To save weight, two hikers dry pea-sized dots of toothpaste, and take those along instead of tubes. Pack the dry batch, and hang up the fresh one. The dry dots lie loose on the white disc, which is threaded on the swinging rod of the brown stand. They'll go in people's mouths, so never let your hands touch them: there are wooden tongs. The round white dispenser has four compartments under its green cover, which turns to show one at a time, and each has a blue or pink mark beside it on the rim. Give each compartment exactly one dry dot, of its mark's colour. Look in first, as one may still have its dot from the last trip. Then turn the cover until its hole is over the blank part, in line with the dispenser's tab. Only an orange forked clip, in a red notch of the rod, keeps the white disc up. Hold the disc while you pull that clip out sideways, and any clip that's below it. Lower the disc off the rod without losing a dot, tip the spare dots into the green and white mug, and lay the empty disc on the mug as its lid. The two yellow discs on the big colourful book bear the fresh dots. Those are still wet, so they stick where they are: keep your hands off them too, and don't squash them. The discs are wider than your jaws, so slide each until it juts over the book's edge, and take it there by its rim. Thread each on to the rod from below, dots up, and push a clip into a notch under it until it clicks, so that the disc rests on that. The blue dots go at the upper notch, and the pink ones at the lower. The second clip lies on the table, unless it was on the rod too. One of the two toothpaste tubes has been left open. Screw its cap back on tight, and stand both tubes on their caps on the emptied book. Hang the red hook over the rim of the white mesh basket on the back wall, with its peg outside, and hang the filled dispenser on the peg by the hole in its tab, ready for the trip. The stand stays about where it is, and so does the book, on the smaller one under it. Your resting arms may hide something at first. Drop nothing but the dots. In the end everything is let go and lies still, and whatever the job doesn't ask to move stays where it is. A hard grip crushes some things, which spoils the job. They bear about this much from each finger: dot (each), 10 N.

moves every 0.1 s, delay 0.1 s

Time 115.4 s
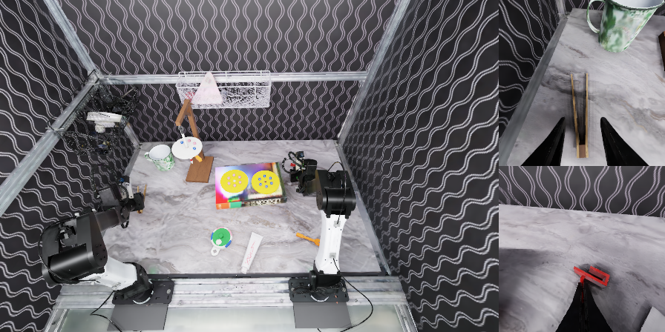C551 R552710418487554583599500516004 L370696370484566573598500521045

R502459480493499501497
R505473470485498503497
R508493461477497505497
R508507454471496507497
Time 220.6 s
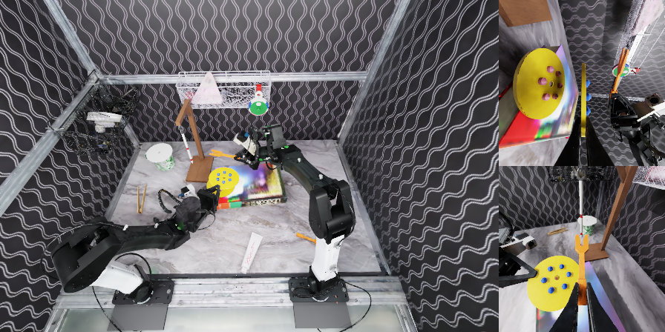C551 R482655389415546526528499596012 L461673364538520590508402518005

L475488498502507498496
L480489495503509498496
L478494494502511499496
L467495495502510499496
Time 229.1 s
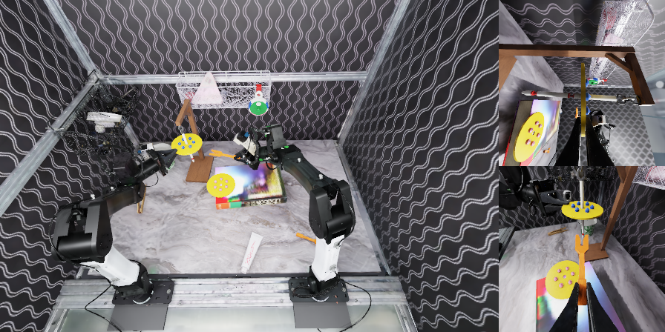C551 R482655389415546526528499596012 L420652394567503574499400505005

R468500510
R465503513
R478508511497503498490 L500503499
R482509511497504497490 L499504499
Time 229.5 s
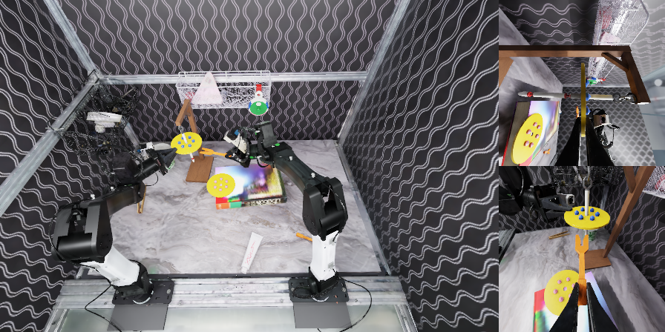C551 R472653389414545524526498597012 L421650394567501574500400502005

R484507512498504497490 L499505499
R482505512498503498490 L499505499
R486508508498502498490 L499505500
R489510507497502498490 L499504500
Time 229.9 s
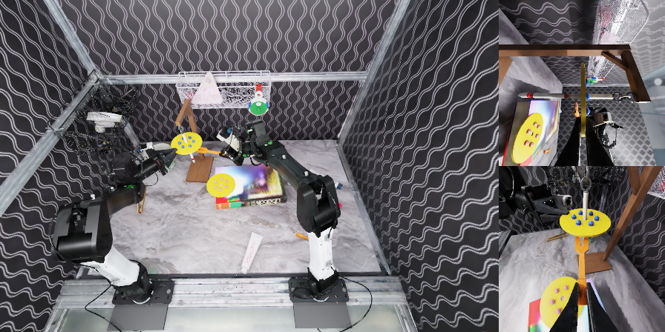C551 R466653392415546525527497596012 L421651394568501574500400502005

R491510508497502498490 L499503500
R490508508497502498490 L499503500
R490508507497502498490
R490508506497502498490
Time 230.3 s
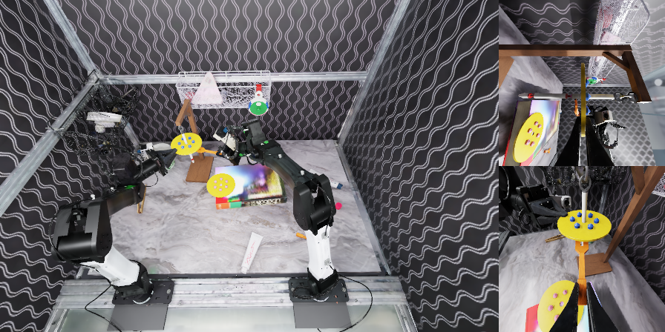C551 R463653393415546525527498596012 L420651394568502574499400503005

R490509506497502498490
R491509506498502498490
R493510505498502498490
R496509505498502498490
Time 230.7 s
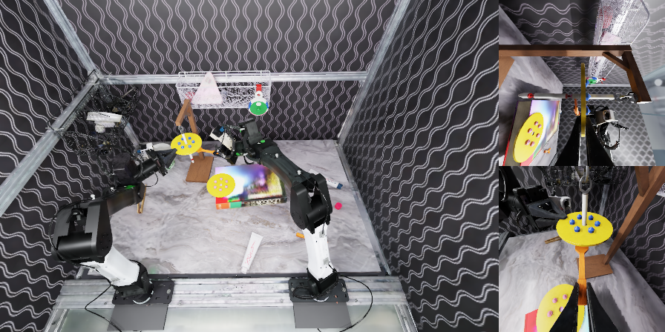C551 R461653393415547525527498596012 L420651394568502574499400503005

R498508505498502498490
R499507505498502499490
R499508504
R498509504
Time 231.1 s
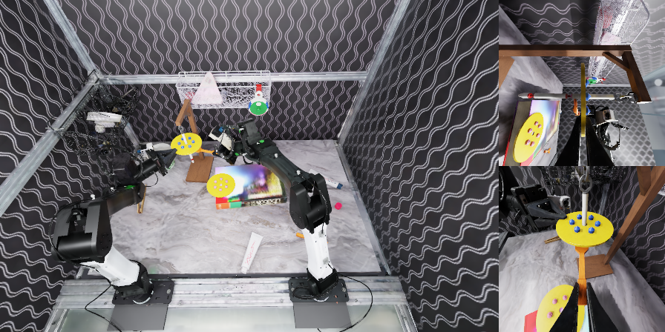C551 R460654393416547525528498596012 L420651394568502574499400503005

R499508504
R499505503
hold
R499497500
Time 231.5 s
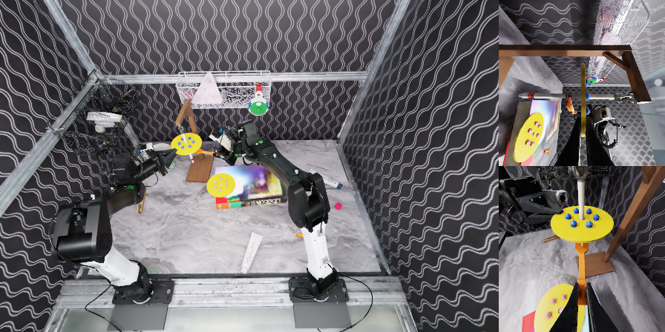C551 R460656394417549525529500596012 L420651394568502574499400503005

R499497500
R500498500
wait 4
R497500501
R494500502501500501490
R492500503
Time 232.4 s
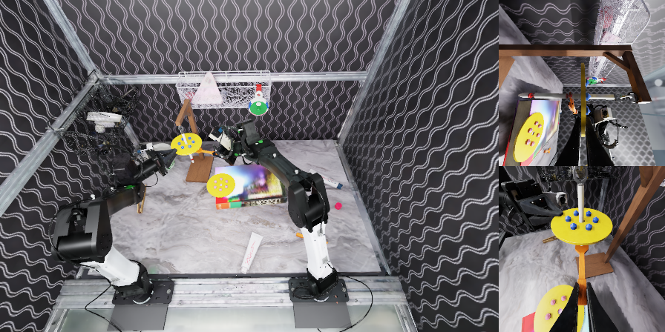C551 R460655395416548526529499596012 L420651394568502574499400503005

R491503503500500502490
R490503505
R490502505501500503490
R493500505
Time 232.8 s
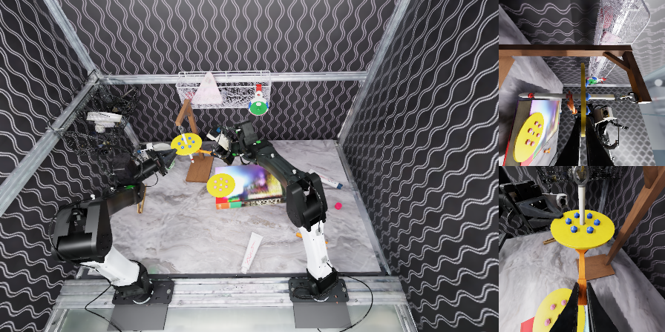C551 R457656395416548525529500596012 L420651394568502574499400503005

R495499503
R497499503
R498499502
R498500502
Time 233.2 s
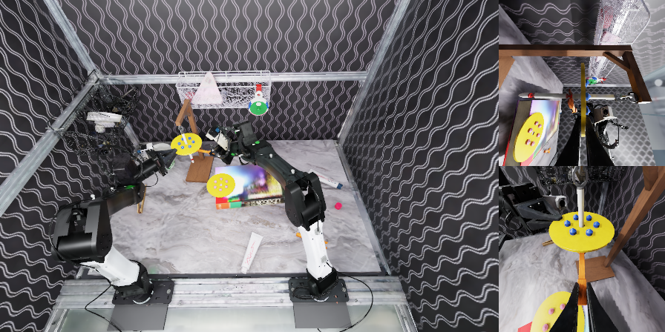C551 R456656396415546526529500596012 L420651394568502574499400503005

R498500502
R498501501
hold
hold
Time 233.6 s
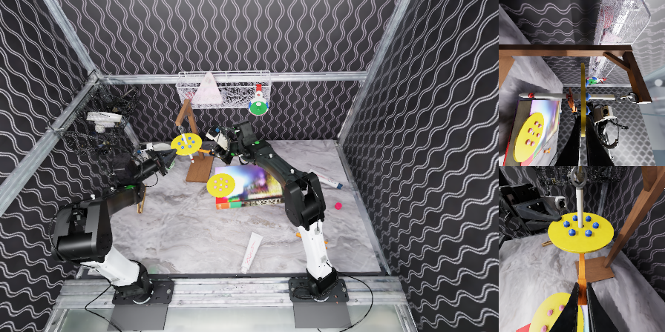C551 R456656396415546526529499596012 L420651394568502574499400503005

hold
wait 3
R497502500
R493502501
R490501503
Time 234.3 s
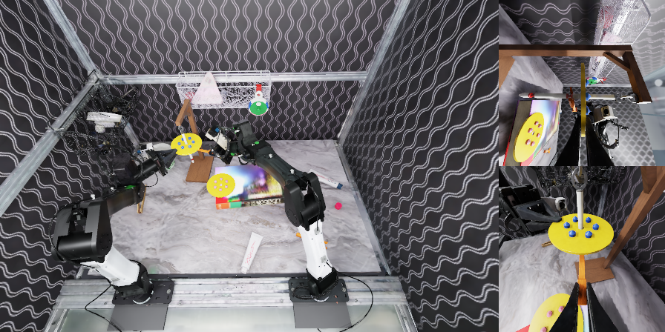C551 R455656396415545526529499596012 L420651394568502574499400503005

R489500504
R490500504
R492501503
R494501502
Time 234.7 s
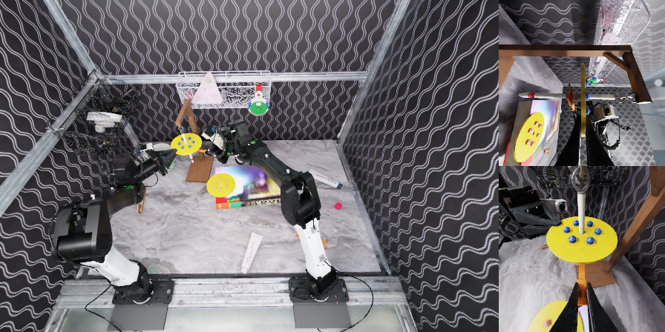C551 R451656397414544525528499596012 L420651394567502574499400503005

R495501502
R494500502
R492501503
R494501502 L502500500
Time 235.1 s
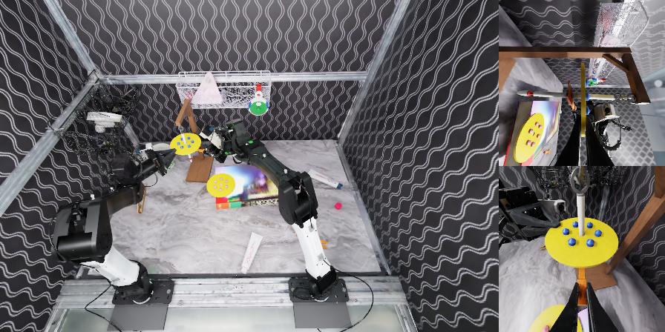C551 R449656398414544525528499596012 L419651394567502575499400503005

R496501501 L503500499
L504500499
L504500499
L504500499
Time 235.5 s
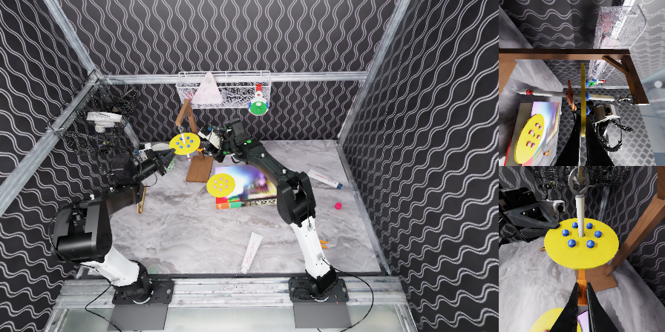C551 R448656399414545526528499596012 L419651394566502575499400503005

L503499499
L503499499
hold
hold
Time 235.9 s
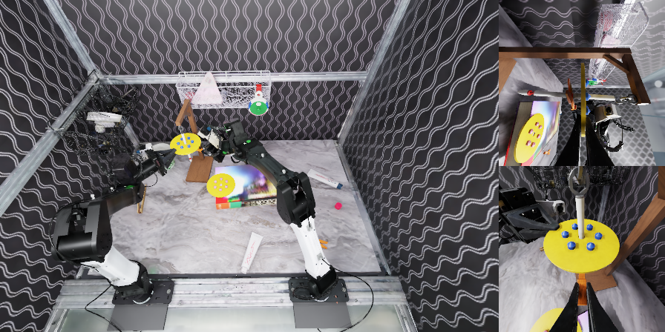C551 R448656398415545526529499596012 L419652394567502575499400503005

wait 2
R503502499 L501504500
R505502499 L501510500
R508503498 L501514500
R510503497 L501518499
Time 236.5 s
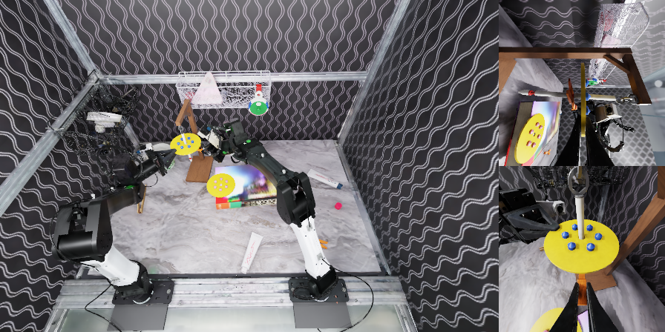C551 R448656399415545526529499596012 L419652394567502575499400503005

R510502496 L501514498
R510502496 L501509498
R510502496 L501503498
R509502496 L501502498
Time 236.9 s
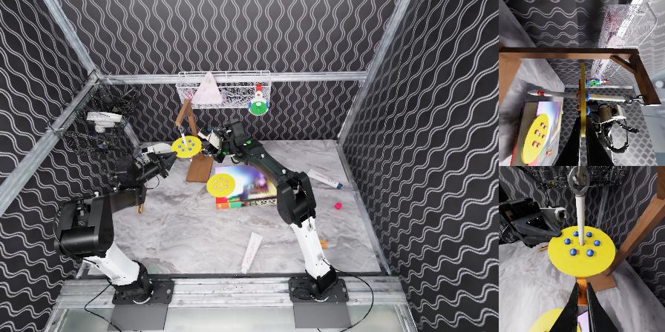C551 R448656399414544527529498596012 L419656394566502575499400504005

R509501496498500499524 L501502498500501500524
R510501496498500499524 L501502498500501500524
R508500497498500499518 L500502499500500500518
R505491498 L495502502
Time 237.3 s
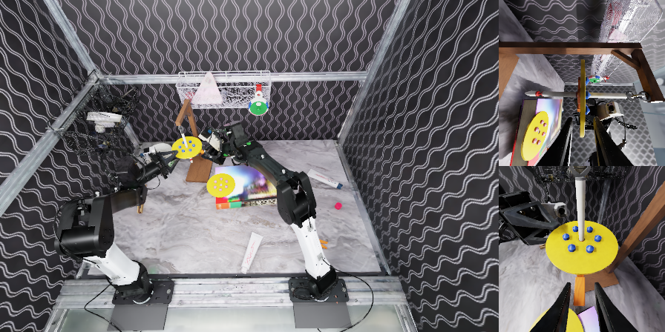C551 R449660397415547525529501596034 L421656393569502572500400503027

R503484499503499502500 L493501503500497500500
R502484500503499502500 L493501504
R516487497503499502500 L485501493
R529493493 L476501483
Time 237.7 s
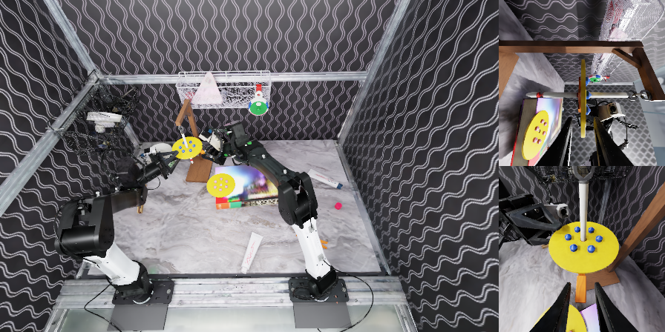C551 R450658396415547525528501596034 L421657393569502572500400503027

R537498490499503500506 L470499474
R535498491498506501506 L471491468
R526500492495510502500 L493493466503505502512
R519504492492513502500 L512502465503509503512
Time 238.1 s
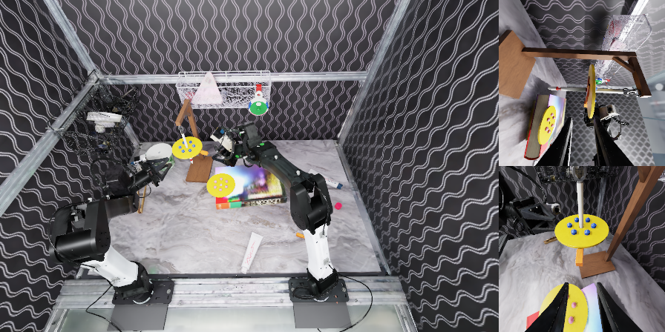C551 R462656392416548527532503595039 L411660386566504575499400507030

R513507497491514502500 L520508470501509503506
R512508501491516501500 L527513475501510504521
R513509502490517501500 L530513479502510504521
R515510500490518501500 L534516480502510505512
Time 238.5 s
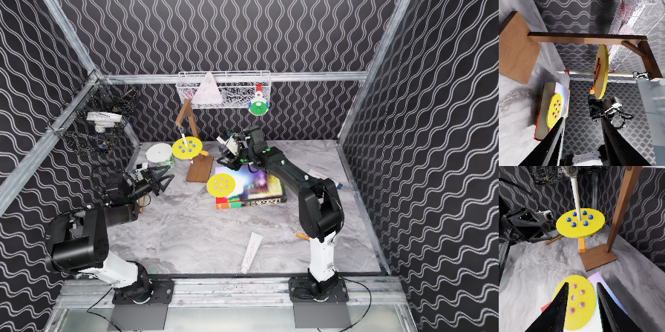C551 R467657388419550531542512590040 L416665378571507570501400508053

R516509499490518501500 L534518481501510505500
R516508499490519501500 L534520484501509505500
R516508499490519501500 L532522486500508505500
R516510499490519501500 L532526488499507505500
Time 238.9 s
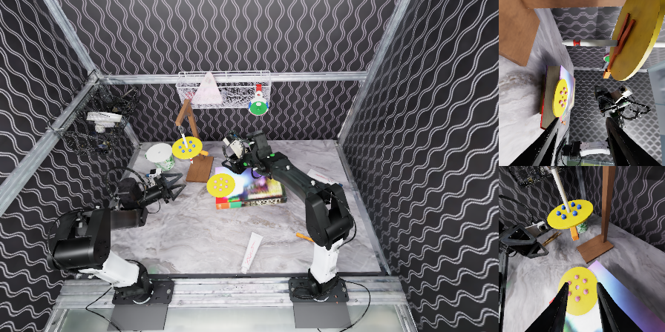C551 R473658385424553537555521581040 L428672372579510561506401509059

R517511499490519502500 L531528489499506505500
R517512499490519502500 L531527490499506505500
R520513496488521502500 L519517495501503503500
R522513494487524502500 L508506499
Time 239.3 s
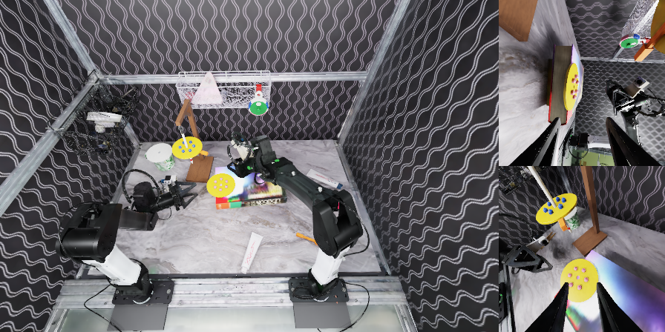C551 R479660382430557543566530568040 L439682367584516552512401512059

R524514492486525502500 L500498503503498501500
R525516490485526502500 L499497503
R526519489483526501500 L498497502
R526522487482527501500 L498498502
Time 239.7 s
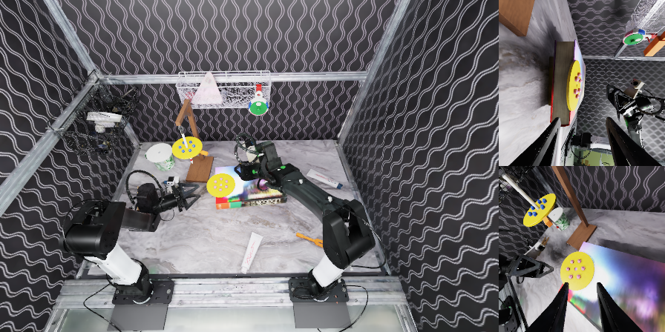C551 R486662378438560550578540549040 L441683367584516552513401511059

R527524486482527501500 L499498501
R528525484482527501500
R528525484483527500500
R528524484483527500500 L500498500
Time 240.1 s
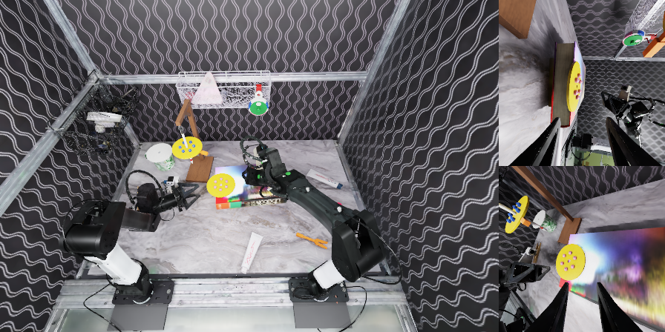C551 R494665372448567553585548522040 L440683368583516553513401510059

R529525483483527500500
R530526483483528500500 L500498500
R531526482482528500500
R531526481483528500500
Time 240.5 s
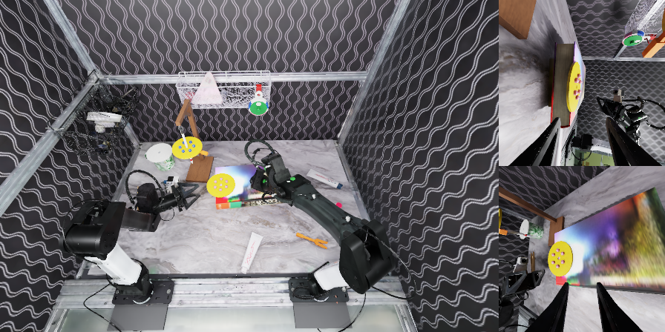C551 R502668367459574553585552494040 L440683368583516553513401510059

R531526480483528499500
R532527479483528499500
R533526480483528499500
R534526479483528498500
